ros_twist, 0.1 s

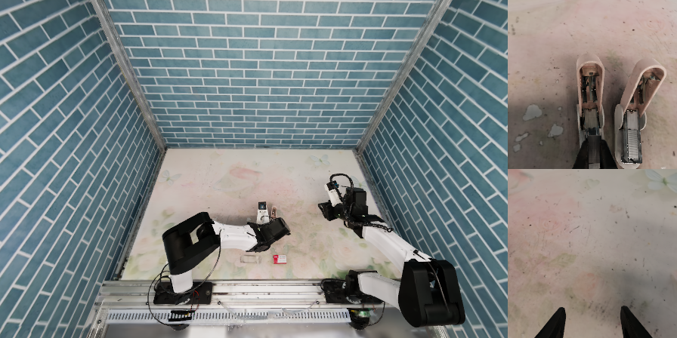R 317 -254 100, 68 25 -68, 34 -94 -1, 49. L 255 7 40, 69 -9 -71, -2 -99 10, 11. Camera -133 65 884, 63 -1 -77, -1 -100 1

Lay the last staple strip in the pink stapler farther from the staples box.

right_twist: {linear: {x: 0.000, y: 0.000, z: 0.000}, angular: {x: 0.00, y: 0.00, z: 0.00}}
right_gripper: {position: 0.048}
left_twist: {linear: {x: 0.001, y: 0.006, z: -0.002}, angular: {x: 0.00, y: 0.00, z: 0.00}}
left_gripper: {position: 0.008}
